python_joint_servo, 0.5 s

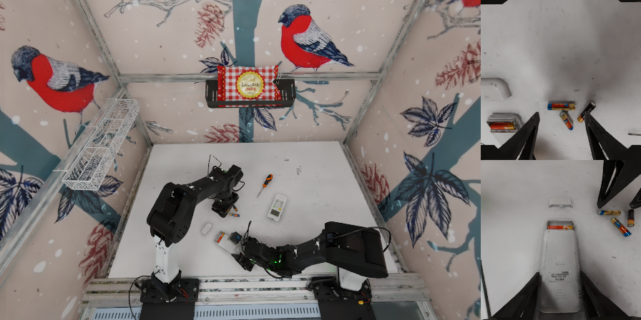R joints 76 102 33 27 14 12, 137 65 14, 42 64 -65, 84 -54 1, 56. L joints -32 113 78 -56 1 -89, 300 114 33, -1 0 -100, 84 -55 -1, 64. Camera -117 55 875, 64 -1 -77, -1 -100 0
right.servo_j([1.324, 1.775, 0.572, 0.467, 0.252, 0.207])
right.gripper.move(0.056)
left.servo_j([-0.566, 1.968, 1.367, -0.978, 0.014, -1.558])
left.gripper.move(0.064)

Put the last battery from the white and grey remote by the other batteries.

right.gripper.move(0.040)
left.servo_j([-0.610, 1.633, 1.055, -0.994, 0.018, -1.602])
left.gripper.move(0.076)
